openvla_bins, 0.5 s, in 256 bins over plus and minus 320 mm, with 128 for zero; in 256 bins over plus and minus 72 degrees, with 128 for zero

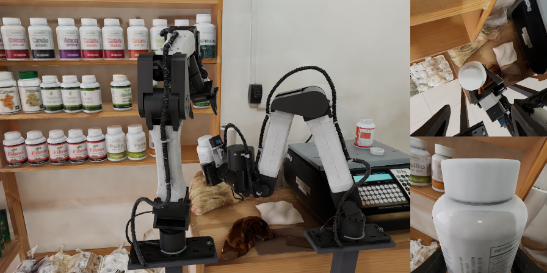R 23 85 979, -43 -23 87, 87 -36 33, 67. L -5 -72 905, 28 74 62, 95 -13 -28, 73. Camera 604, 0 -95 -30

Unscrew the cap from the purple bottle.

140 131 122 130 134 120 74 138 140 135 110 138 129 200
